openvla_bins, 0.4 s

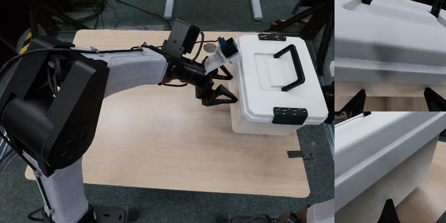R 352 -47 540, -79 -31 53, 60 -55 58, 0. L 169 -64 536, 91 29 28, -6 78 -62, 84. Camera 584, -4 -44 -90

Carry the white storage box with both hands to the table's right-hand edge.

151 134 134 128 136 143 0 150 135 132 129 130 128 228
